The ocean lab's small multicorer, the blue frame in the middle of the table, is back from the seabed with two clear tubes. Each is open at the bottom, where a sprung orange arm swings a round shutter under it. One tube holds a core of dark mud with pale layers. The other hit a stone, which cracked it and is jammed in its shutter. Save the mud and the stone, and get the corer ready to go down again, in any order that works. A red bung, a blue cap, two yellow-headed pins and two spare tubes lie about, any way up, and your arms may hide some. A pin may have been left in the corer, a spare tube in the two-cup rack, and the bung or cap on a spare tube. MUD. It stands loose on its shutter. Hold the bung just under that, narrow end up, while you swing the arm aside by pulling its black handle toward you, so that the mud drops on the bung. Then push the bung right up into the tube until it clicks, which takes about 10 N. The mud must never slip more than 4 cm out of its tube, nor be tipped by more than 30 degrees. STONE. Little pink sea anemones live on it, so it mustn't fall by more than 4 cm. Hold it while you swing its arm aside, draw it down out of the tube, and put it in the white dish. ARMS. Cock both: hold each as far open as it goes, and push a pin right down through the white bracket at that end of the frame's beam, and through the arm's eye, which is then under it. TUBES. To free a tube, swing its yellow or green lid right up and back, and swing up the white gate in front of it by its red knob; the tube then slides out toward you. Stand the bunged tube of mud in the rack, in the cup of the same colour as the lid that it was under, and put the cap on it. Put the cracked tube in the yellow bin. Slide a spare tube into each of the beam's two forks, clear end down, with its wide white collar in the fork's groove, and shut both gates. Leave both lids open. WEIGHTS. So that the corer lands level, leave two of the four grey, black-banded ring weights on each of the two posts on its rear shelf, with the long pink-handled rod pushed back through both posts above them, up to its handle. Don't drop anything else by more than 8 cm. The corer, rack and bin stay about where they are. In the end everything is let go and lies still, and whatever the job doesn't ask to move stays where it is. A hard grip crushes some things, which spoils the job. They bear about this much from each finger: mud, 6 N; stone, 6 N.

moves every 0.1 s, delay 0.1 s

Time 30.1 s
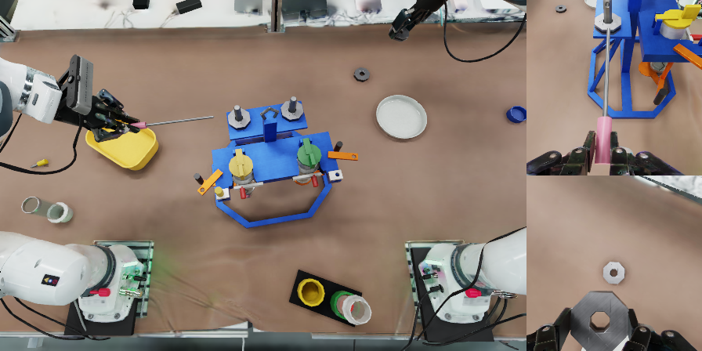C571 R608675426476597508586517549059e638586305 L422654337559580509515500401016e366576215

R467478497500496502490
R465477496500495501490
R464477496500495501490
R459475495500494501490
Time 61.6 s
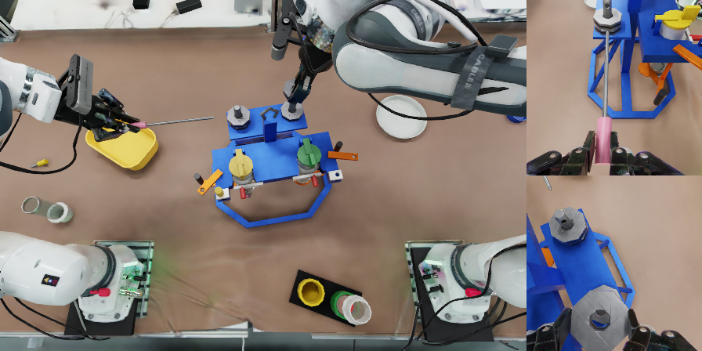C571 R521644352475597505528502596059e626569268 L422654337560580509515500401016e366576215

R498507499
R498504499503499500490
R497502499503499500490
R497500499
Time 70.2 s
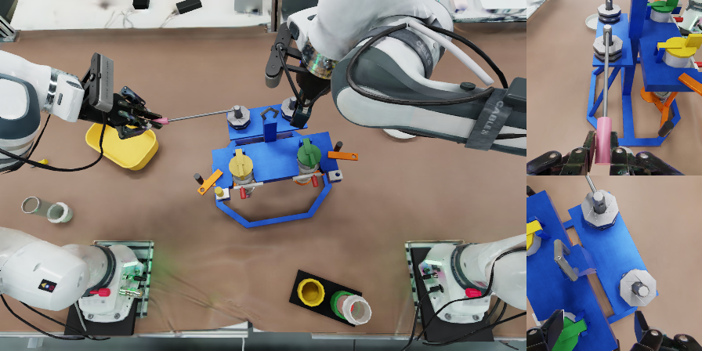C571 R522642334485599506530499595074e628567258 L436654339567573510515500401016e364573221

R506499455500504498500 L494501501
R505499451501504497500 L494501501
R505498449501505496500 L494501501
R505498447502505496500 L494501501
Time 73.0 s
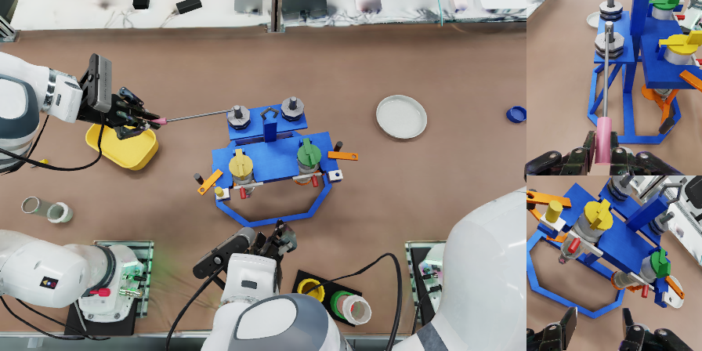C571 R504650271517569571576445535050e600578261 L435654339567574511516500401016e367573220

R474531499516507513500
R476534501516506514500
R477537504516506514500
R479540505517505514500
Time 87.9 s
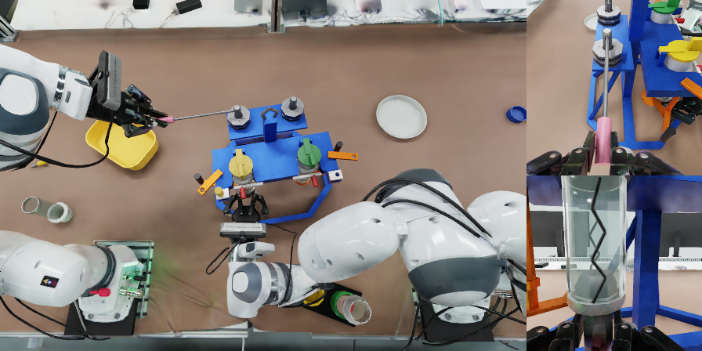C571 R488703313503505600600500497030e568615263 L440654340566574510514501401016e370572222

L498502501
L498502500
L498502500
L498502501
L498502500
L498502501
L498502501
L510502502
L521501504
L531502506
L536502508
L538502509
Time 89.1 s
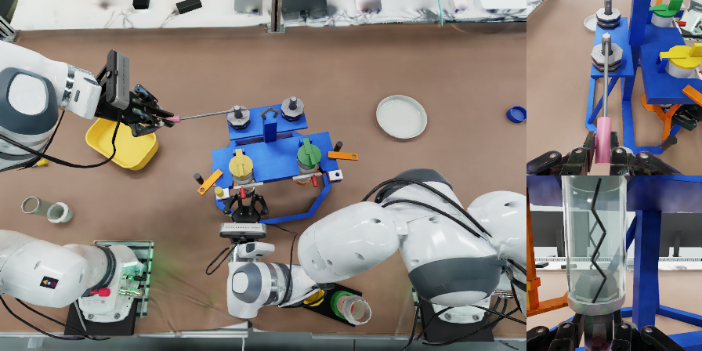C571 R488703313503505600600500497030e568615263 L447654340566574510514500401016e371571224

L538502509
L537502509
L535501508
L526501507
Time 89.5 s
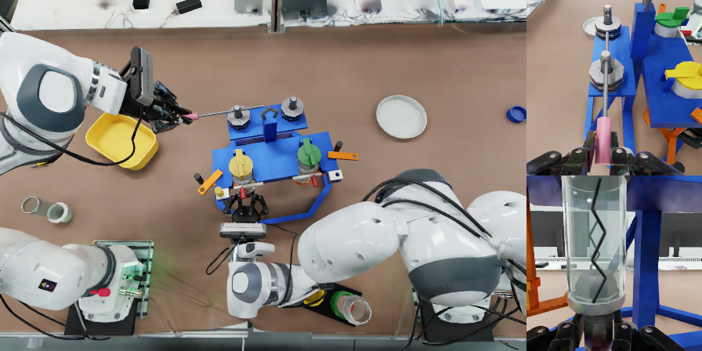C571 R488703313503505600600500497030e568615263 L458654342566575510514500401016e373568230

L522501506
L519501505
L518501505
L516501504
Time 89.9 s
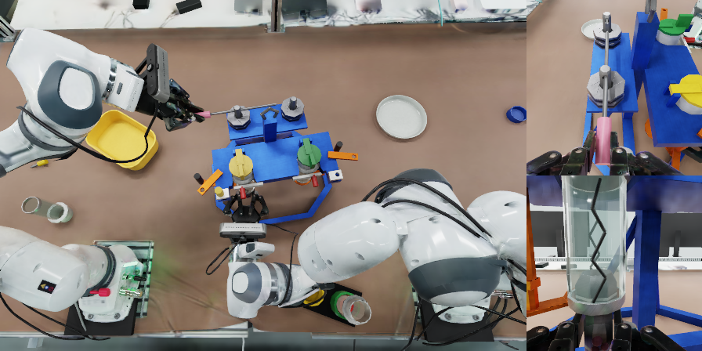C571 R488703313503505600600500497030e568615263 L464654343566575509514500401016e375567234

L514501504
L512501504
L510501504
L510501504
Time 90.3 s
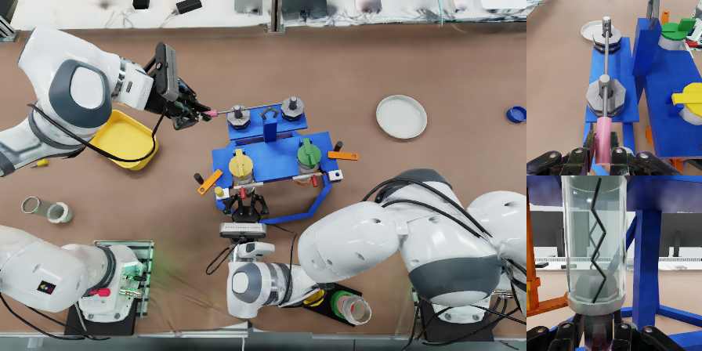C571 R488703313503505600600500497030e568615263 L468654344566575509514500401016e376566237

L510501504
L509501503
L507501503
L504501502
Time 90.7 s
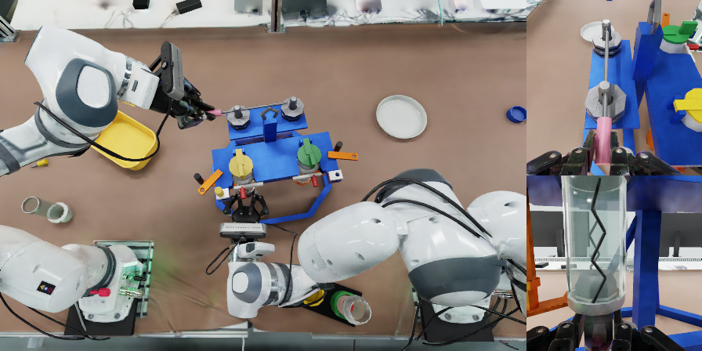C571 R488703313503505600600500497030e568615263 L470654344566575509514500401016e377566238

L502501502
L501501502
L501501502
L501501502
L501501502
hold
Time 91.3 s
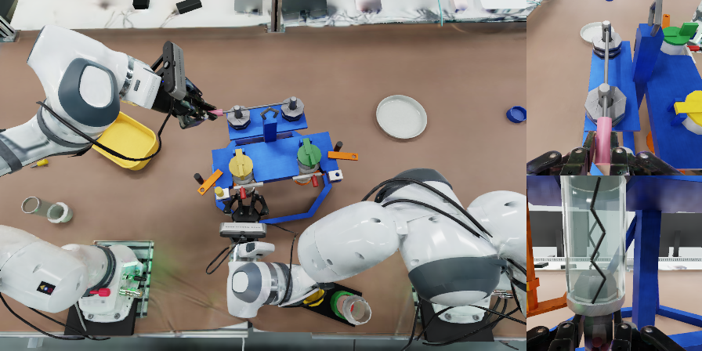C571 R488703313503505600600500497030e568615263 L471654344566575509514500401016e377566239

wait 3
L498500501
L498500501
L502500502
L506500502
L510500503
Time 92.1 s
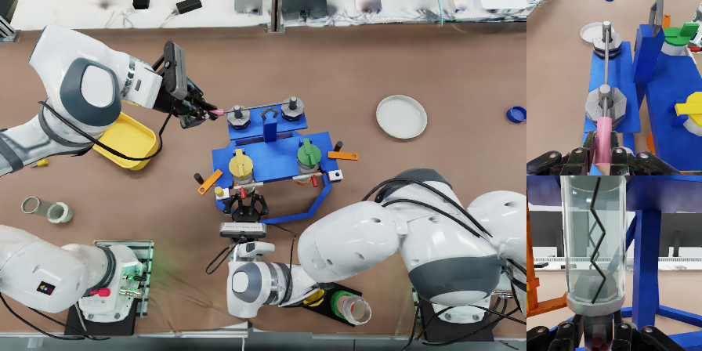C571 R488703313503505600600500497030e568615263 L471654344566575509514500401016e378566239

L512500503
L512500504
L509500503
L508500503
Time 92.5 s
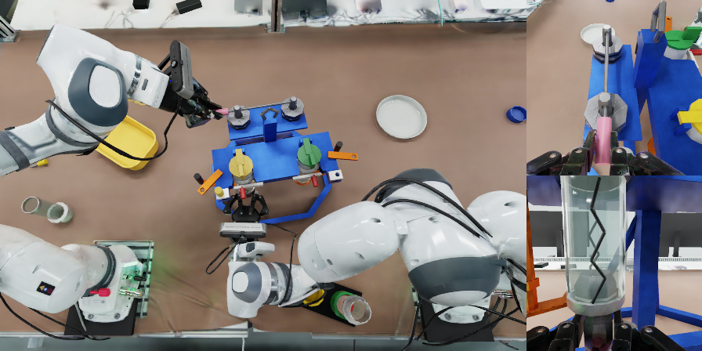C571 R488703313503505600600500497030e568615263 L475654345566575509514500401016e379565241

L508500502
L508500502
L508500502
L506500502
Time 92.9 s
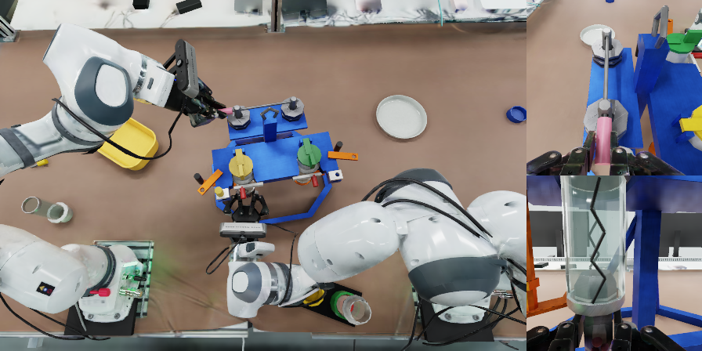C571 R488703313503505600600500497030e568615263 L477654345566575509514500401016e380565242

L503500502
L501500502
L501500501
L502500501
L501500501
L501500501
L501500501
L501500501
L501500501
L501500501
L501500501
L501500501
L501500502500500500524
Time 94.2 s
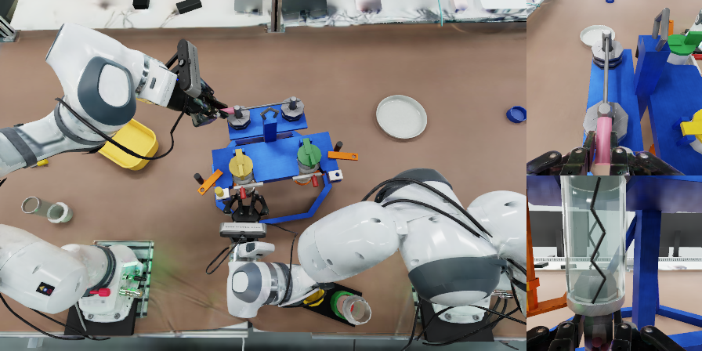C571 R488703313503505600600500497030e568615263 L478654345566575509514500401016e380565243

L501500502500500500524
L501500501500500500524
L501500502500500500515
L499499502
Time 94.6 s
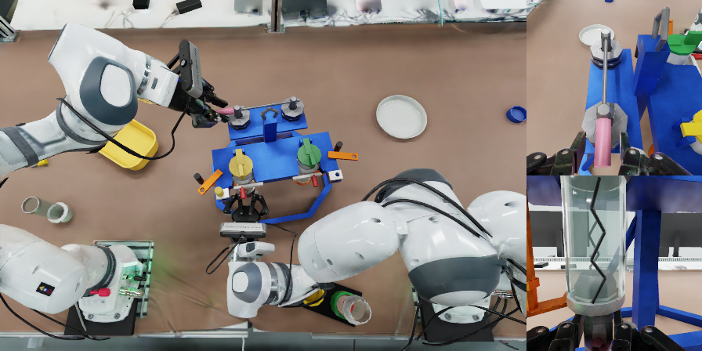C571 R488703313503506600600500497030e568615263 L478655345566575508513499401039e381565244

L498497502
L497497502
L497496501
L497497501
L497497501
L497497501
L497497501
L488487500
L480478498
L473472497
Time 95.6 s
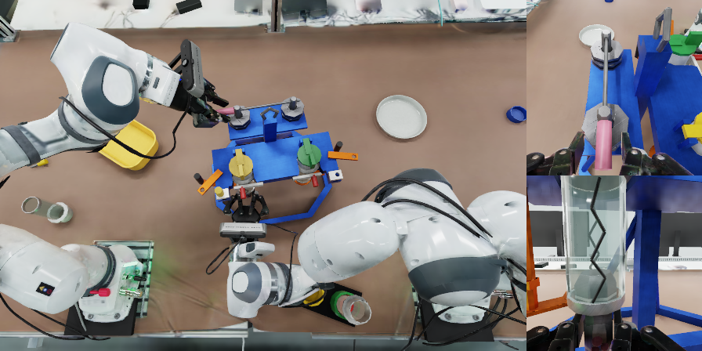C571 R488703313503506600600500497030e568615263 L479654346566574509514499401039e380565243

L466469493
L460477490499503502500
L457487487497505503500
L456501484495507504524
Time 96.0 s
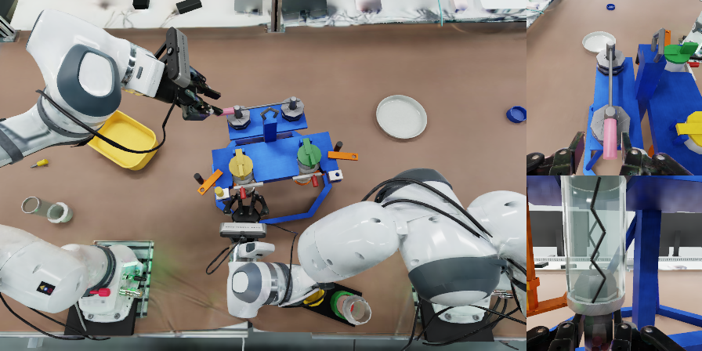C571 R488703313503506600600500497030e568615263 L473646346568573508513498401039e378566240

L456512481495509505524
L457521476495512507523
L458526471495514509510
L459530466493516510500
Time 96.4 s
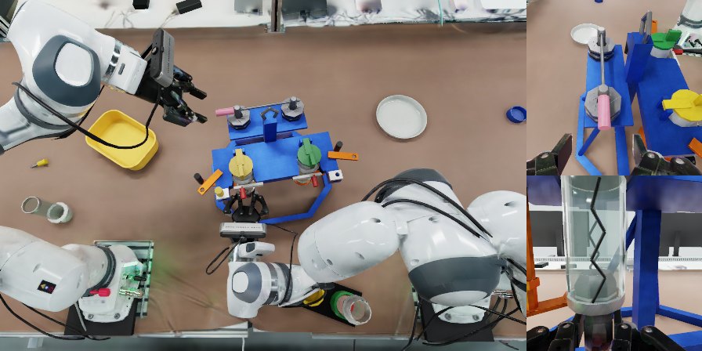C571 R488703313503506600600500497030e568615263 L465650342565576497505492400063e376566239

L461533463493516510500
L466527470494514508500
L468529470493513508500
L468532467492513508500
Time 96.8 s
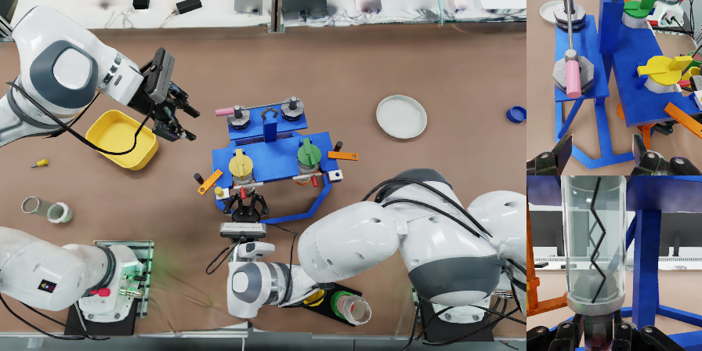C571 R488703313503506600600500497030e568615263 L458657334559579485494486401063e376566240

L471529471492512507500
L471530469490511505500
L471530467489511504500
L474530468489510502500
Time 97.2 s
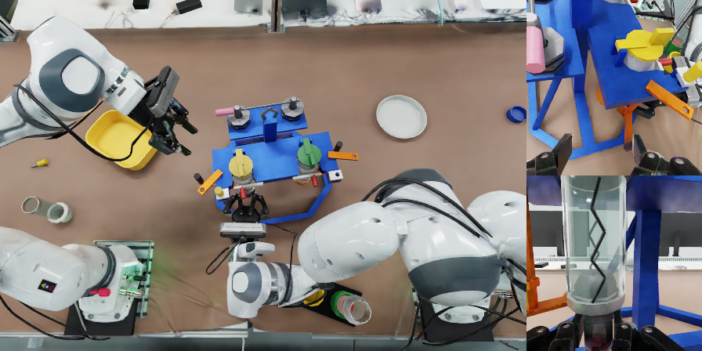C571 R488703313503506600600500497030e568615263 L455665326554580472486476404063e377565243

L479529471491508502500
L486527476494506501500
L493524479496505501500
L498522481498504500500
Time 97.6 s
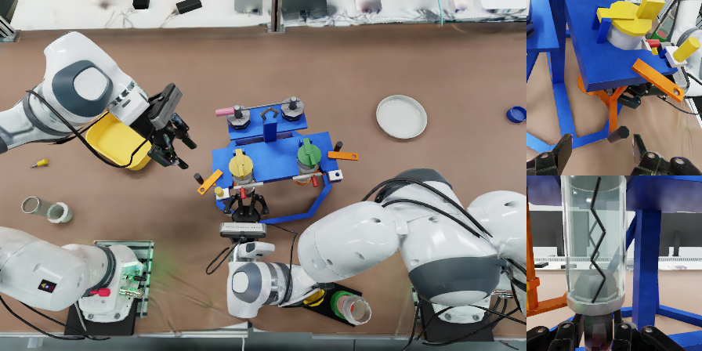C571 R488703313503506600600500497030e568615263 L452673320551578464482469407063e378565246

L504521482499503500500
L506520484
L506519485
L505518486
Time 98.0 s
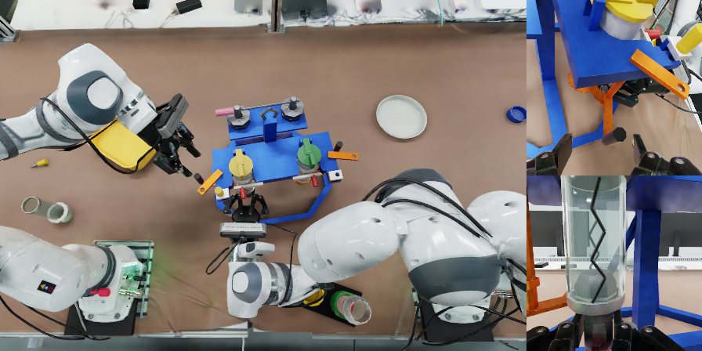C571 R488703313503506600600500497030e568615263 L455678317550578462481467408063e380565248

L503516488
L502514489
L500510491
L499509491
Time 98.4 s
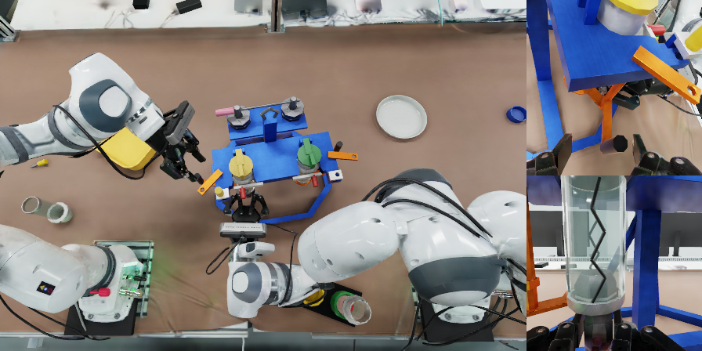C571 R488703313503506600600500497030e568615263 L457682315550578462481467408063e381565250

L499509491
L500510491
L500511490
L499509491
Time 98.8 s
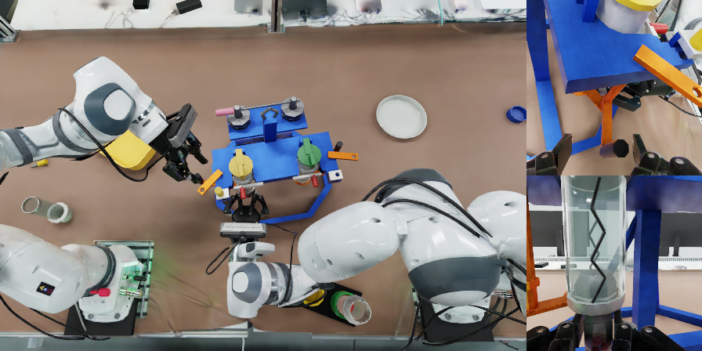C571 R488703313503506600600500497030e568615263 L458684314550578462481467408063e381565251

L497507492
L496505493
L495503494
L496503495
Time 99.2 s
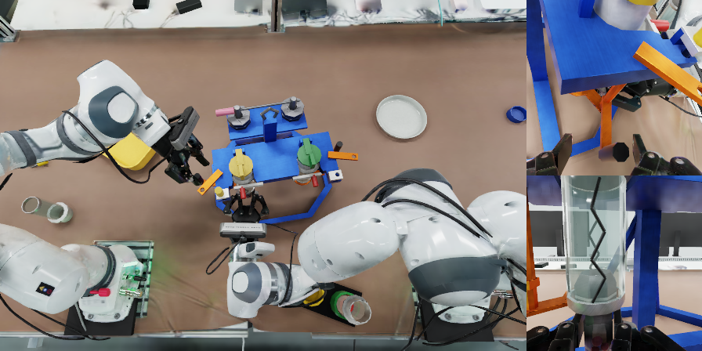C571 R488703313503506600600500497030e568615263 L458685313550578462480467408063e381564251

L497501496
L497499497
L498499498
L498498498
L498498498
L498498498
L498498498
L498498498
L498498498
L498498498
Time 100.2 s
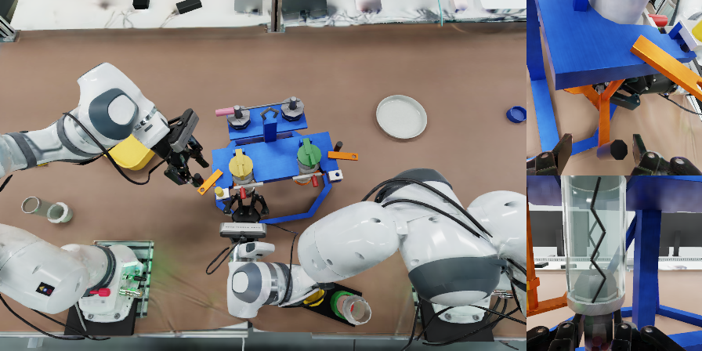C571 R488703313503506600600500497030e568615263 L458686313550578461479467408063e381564251

L498498498
L498498498
L498498499
L499498499
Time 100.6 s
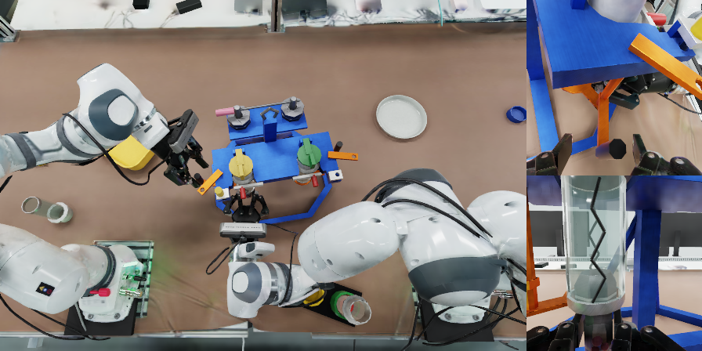C571 R488703313503506600600500497030e568615263 L458686312550578461479467408063e381565251

L499498500
hold
hold
hold
L498498498500500500472
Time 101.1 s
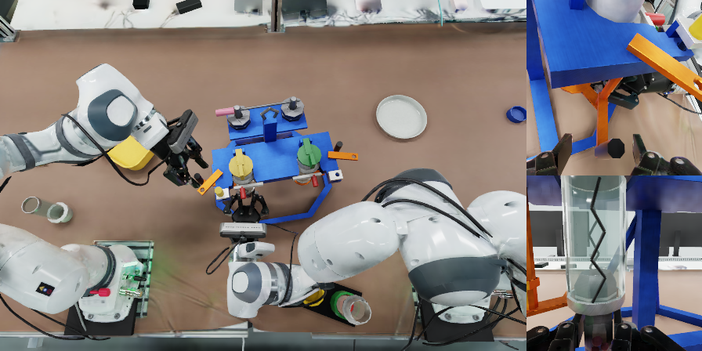C571 R488703313503506600600500497030e568615263 L457686312550578462479468408063e381565250

L497499495500500500472
L497499495500500500474
L496499493500500500489
L496498492
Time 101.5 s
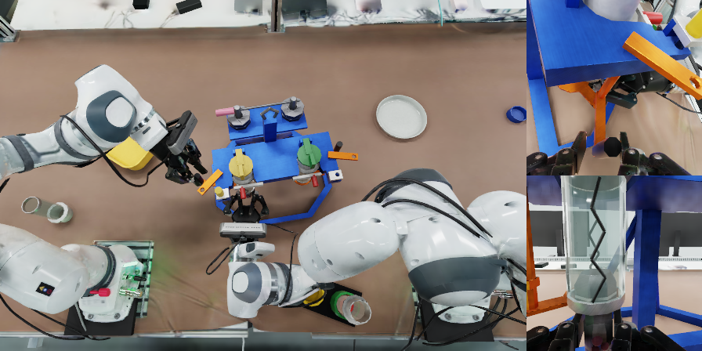C571 R488703313503506600600500497030e568615263 L457686311550578462479468408036e380565249

L497498494
L498498495
L499498497
L500499498
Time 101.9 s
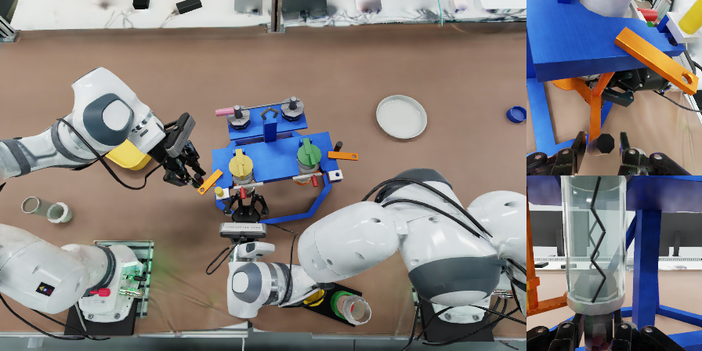C571 R488703313503506600600500497030e568615263 L456685310550578462479468408036e380565247

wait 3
L500499492
L499499484
L500499476
L500499470
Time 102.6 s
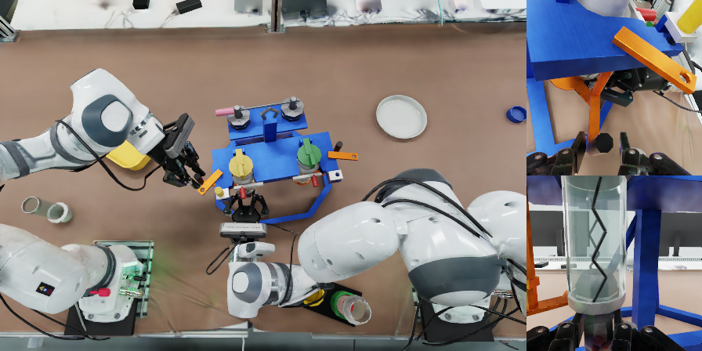C571 R488703313503506600600500497030e568615263 L456685309551578463480468407036e379565246

R499498501 L501499472
R498498501 L502499471
R498498501 L504499472
R498498501 L505499472
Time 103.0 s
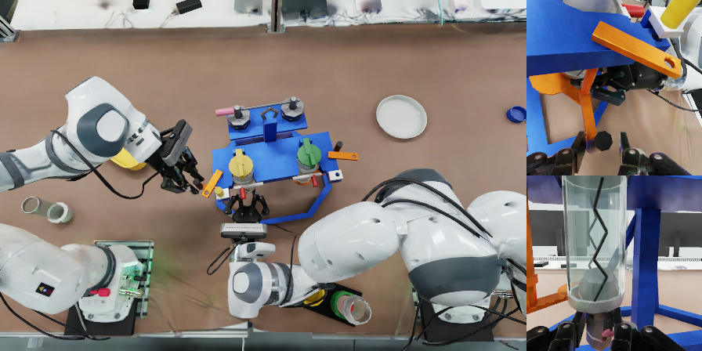C571 R488703313503506600600499497030e568615263 L455685304551578464480470407036e377566241

R498498501 L506499474
R498498501 L507499475
R499497501 L507499476497500501500
R499497502 L508499476497500501500
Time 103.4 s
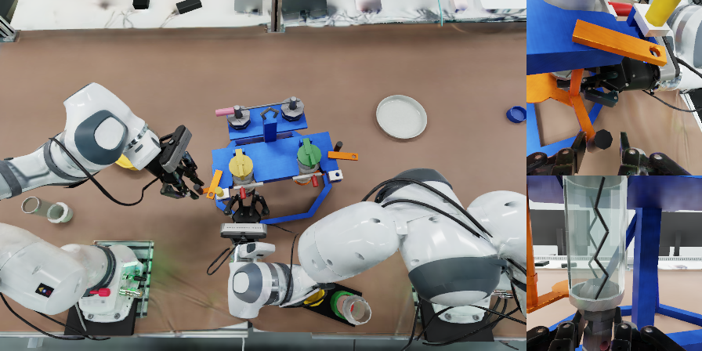C571 R488703312502506600600500498030e568615263 L455685302552578464479470407036e375566238

R499497502 L508499476497500501500
R499497502 L507499479497501502500
R499497502 L506499482497501502500
R499497502 L506499484497501502500
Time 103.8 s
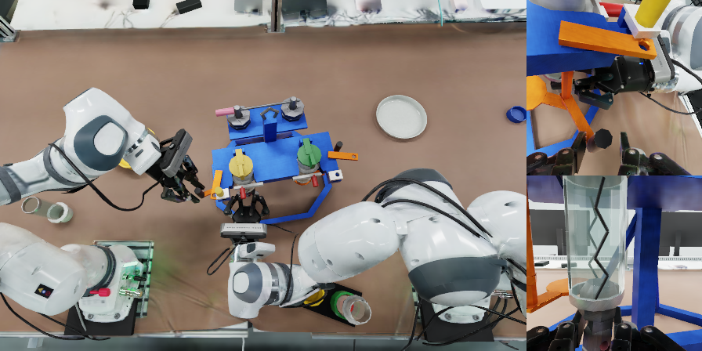C571 R488703312502506600600500498030e568614263 L456685299552578464479471407036e374567236

R499497502 L505499485497501502500
R499497501 L505499485497501502500
L505499486497501502500
L505499486497500502500
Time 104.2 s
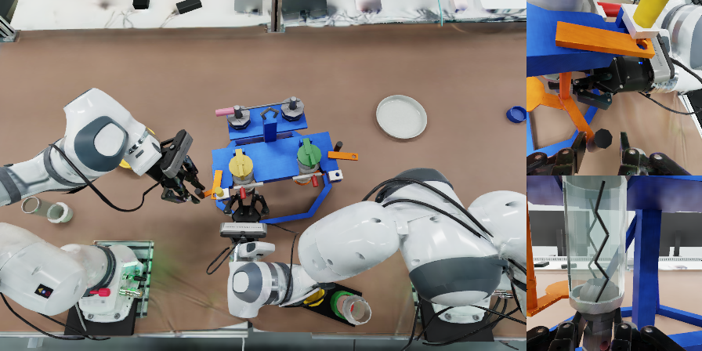C571 R488703313502506600600500498030e568614263 L456685299552578464479471407036e374567236

L505499486497500502500
L505499486497500502500
L505499486497501501500
L505499486497501501500
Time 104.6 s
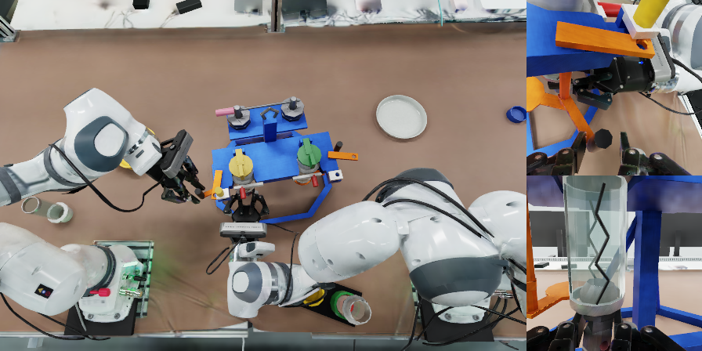C571 R488702313502506600600500498030e568614263 L456685299551578464480470407036e374567236

L504499487497501501500
L504499488497501501500
L504499488497501501500
L504499488497501501500
L504499488497501501500
L504499488497501501500
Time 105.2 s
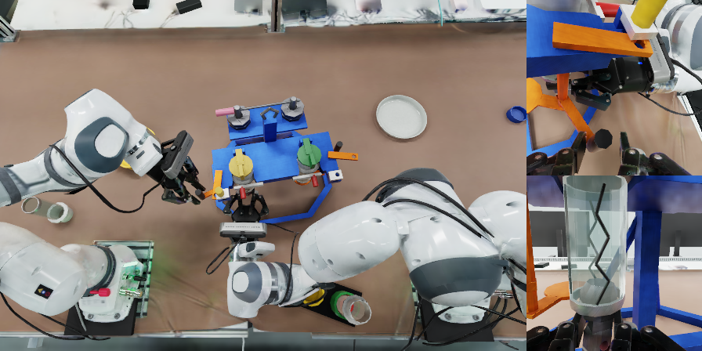C571 R488702313502506600600500498030e568614263 L456685298551578464480470407036e374567236

L504499488
L504499488
L504499488
L504499488
L504499488
R500503502 L504499488
R499505504 L504499488
R499510505 L504499488
R499514505 L504499488
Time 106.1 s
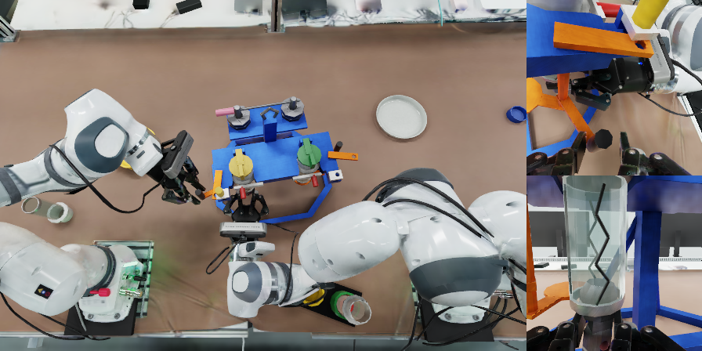C571 R488703313503505600600500497030e568615263 L456685298551578464480470407036e374567236

R499518505 L504499488
R498520503 L504499488
R497521502 L504499488
R496520501 L504499488
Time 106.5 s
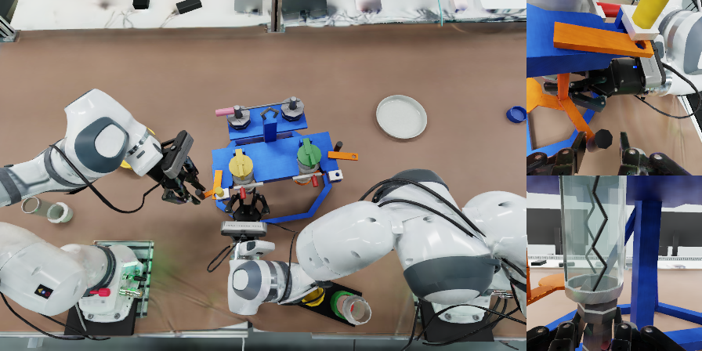C571 R489707314504506600600499496030e567617263 L456685298551578464480470407036e374567236

R496519496 L504499488
R496518490 L504499488
R497512480 L504499488
R499507471 L504499488
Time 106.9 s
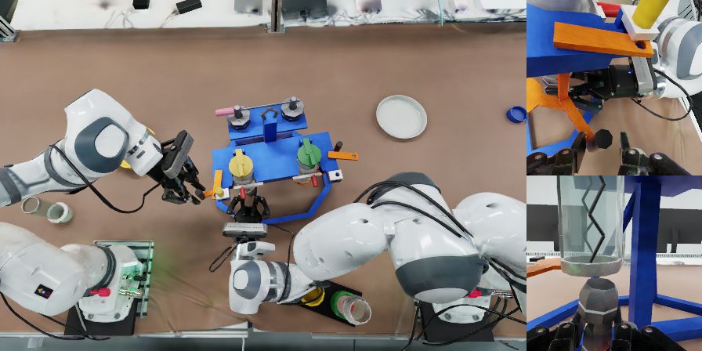C571 R489712312504506600600499496030e566620262 L456685298551578464480470407036e374567236

R502503466 L504499488
R504501463 L504499488
R509500463 L504499488
R513500465 L504499488
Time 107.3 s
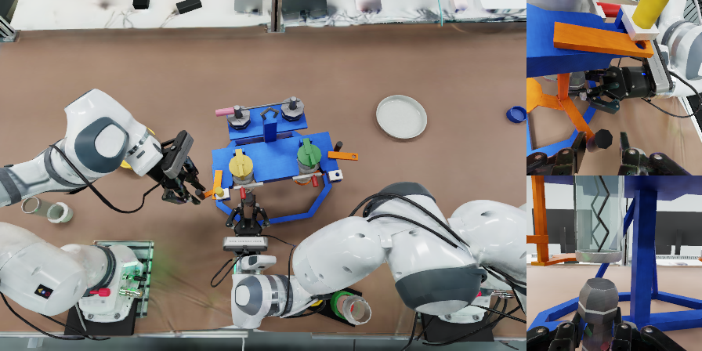C571 R488712302501504600600499499030e565621258 L456685298551578464480470407036e374567236

R518493470499503501500 L504499488
R523487474498504501500 L504499488
R529478480498505500500 L504499488
R534469485498505500500 L504499488
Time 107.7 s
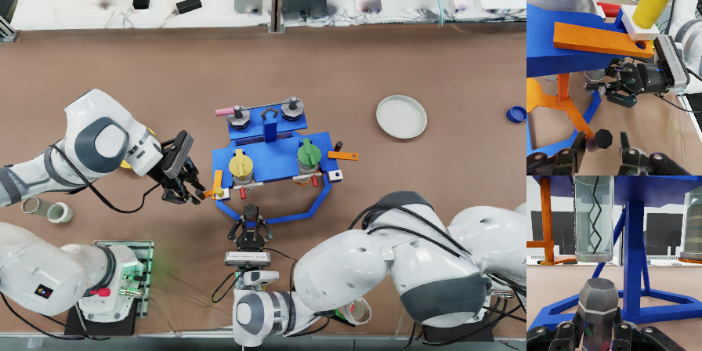C571 R492710294504504600600499496030e565620255 L456685298551578464480470407036e374567236

R538461489498505501500 L504499488
R541456491498505501500 L504499488
R543454492497505501500 L504499488
R545455493497505501500 L504499488
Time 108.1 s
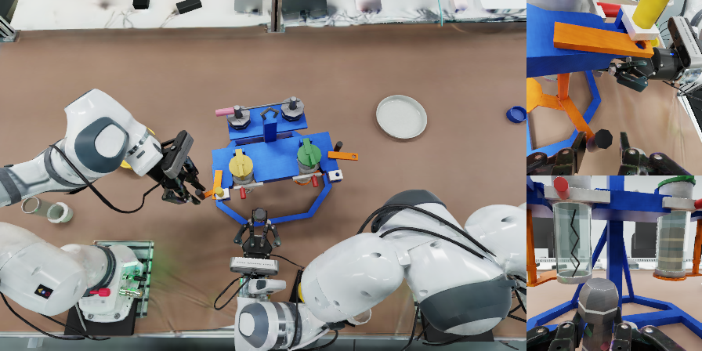C571 R500699290510504599600500490030e569612254 L456685298551578464480470407036e374567236

R546455495497505501500 L504499488
R547456496497505500500 L504499488
R547456497497505500500 L504499488
R547457497498505501500 L504499488
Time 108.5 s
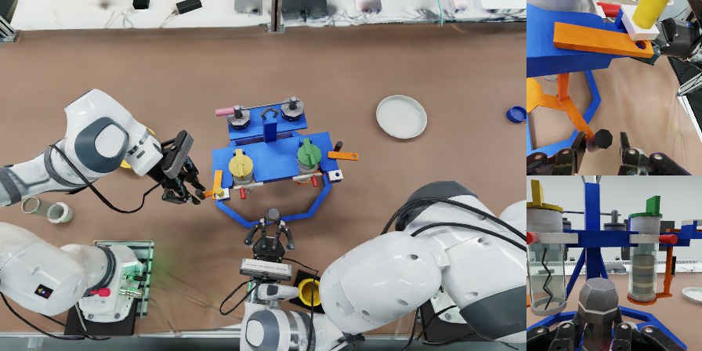C571 R510686288515506599599499485030e575601254 L456685298551578464480470407036e374567236

R547456498498505501500 L504499488
R547457499498506501500 L504499488
R547457500498506501500 L504499488
R547457501498506501500 L504499488
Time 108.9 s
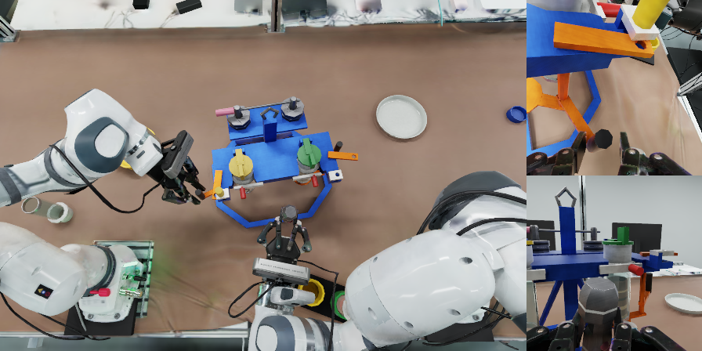C571 R520674286522506597598500478030e583590254 L456685298551578464480470407036e374567236

R547457503498506501500 L504499488
R547457504498506500500 L504499488
R548456505498506500500 L504499488
R548456506497506499500 L504499488
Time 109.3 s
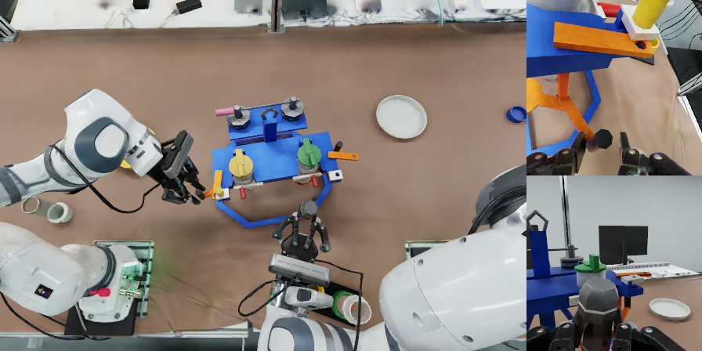C571 R531663286528507596596502472030e593582253 L456685298551578464480470407036e374567236

R548457507497506499500 L504499488
R548457508497506499500 L504499488
R547458510497506499500 L504499488
R547459511497506499500 L504499488
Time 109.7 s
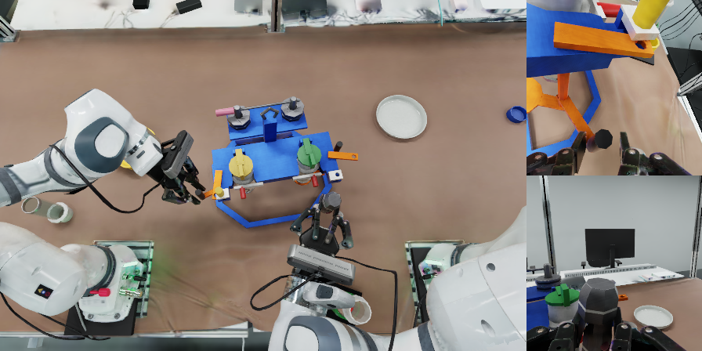C571 R542650288535508593594502465030e605574250 L456685298551578464480470407036e374567236

R547461513497506499500 L504499488
R547463514497506500500 L504499488
R547465515496507500500 L504499488
R547466517496507500500 L504499488
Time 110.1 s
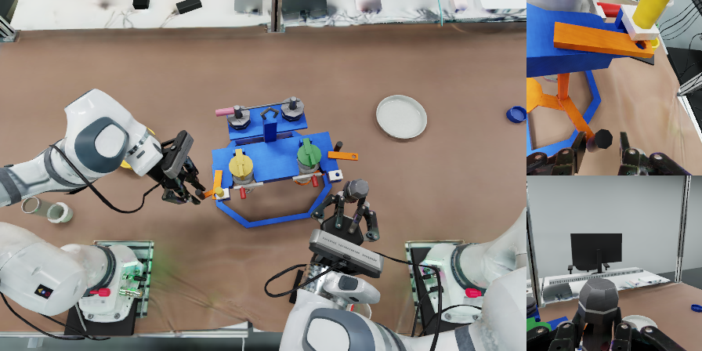C571 R553638291542508590591501458030e618569247 L456685298551578464480470407036e374567236

R547468519496507500500 L504499488
R547469522496507501500 L504499488
R547472524496508501500 L504499488
R547473525495508501500 L504499488
